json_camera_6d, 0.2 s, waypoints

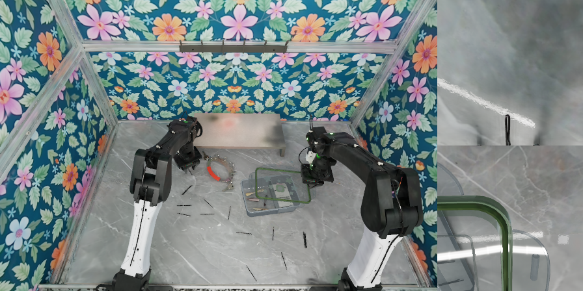R 332 146 919, 0 64 77, 100 7 -6, 1. L -121 98 1044, 0 64 77, 86 -39 33, 31. Camera 886, 0 -63 -78
{"right": {"position": [0.332, 0.146, 0.919], "rotation": [0.087, -0.764, 0.639, 0.996, 0.067, -0.055], "gripper": 0.001}, "left": {"position": [-0.121, 0.098, 1.044], "rotation": [-0.505, -0.665, 0.551, 0.863, -0.385, 0.327], "gripper": 0.031}}

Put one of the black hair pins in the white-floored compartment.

{"right": {"position": [0.332, 0.146, 0.919], "rotation": [0.078, -0.760, 0.645, 0.997, 0.061, -0.049], "gripper": 0.000}, "left": {"position": [-0.121, 0.098, 1.044], "rotation": [-0.505, -0.665, 0.551, 0.863, -0.385, 0.326], "gripper": 0.000}}
